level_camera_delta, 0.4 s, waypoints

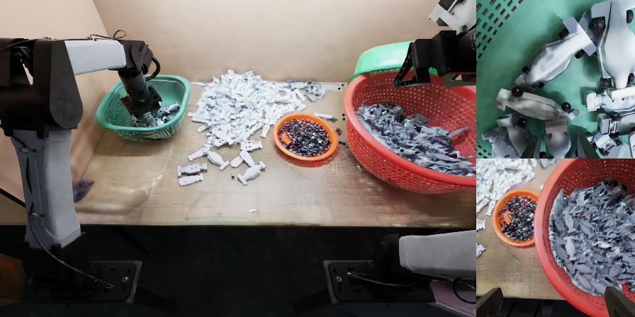R 337 242 358, -3 88 47, 100 1 3, 92. L -294 517 560, -9 98 16, 78 -3 62, 33. Camera 549, 0 80 60, 100 0 0

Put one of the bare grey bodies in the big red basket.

L498514498498500501499
